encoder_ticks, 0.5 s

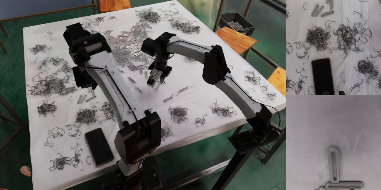R joints 31 151 146 -82 2 -98, 441 -22 51, 5 0 -100, 78 63 4, 33. L joints 12 76 97 -84 7 12, 272 316 314, 47 -2 -88, -3 -100 1, 12. Camera -293 356 847, 62 -25 -74, -36 -93 0
2401,3767,3706,1112,2068,929,33,2185,2914,3153,1091,2128,2183,12

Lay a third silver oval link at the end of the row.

2410,3778,3714,1120,2084,932,33,2185,2914,3153,1091,2128,2183,13
